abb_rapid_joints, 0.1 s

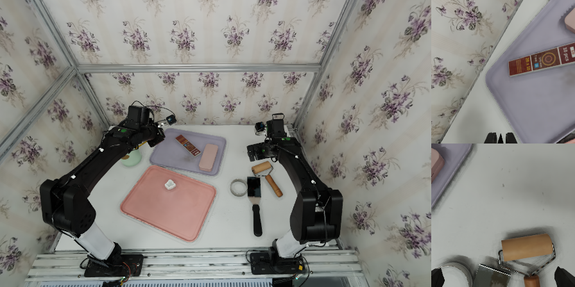R joints 2 91 76 -42 -6 -11, 404 -267 186, 55 14 -82, 25 -97 1, 84. L joints -17 98 89 -32 1 48, 467 160 256, 73 -23 -64, -66 -49 -57, 5. Camera -138 -63 878, 65 -2 -76, -2 -100 1
T_ROB_R: MoveAbsJ [2.0,91.2,75.7,-41.6,-6.4,-10.7], vmax, fine, tool0;
T_ROB_R: g_MoveTo 84.1;
T_ROB_L: MoveAbsJ [-17.0,97.7,89.1,-31.8,0.7,48.4], vmax, fine, tool0;
T_ROB_L: g_MoveTo 5.1;

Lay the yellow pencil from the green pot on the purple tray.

T_ROB_R: g_MoveTo 84.6;
T_ROB_L: MoveAbsJ [-19.2,106.0,94.8,-41.3,2.2,57.8], vmax, fine, tool0;
T_ROB_L: g_MoveTo 0.0;
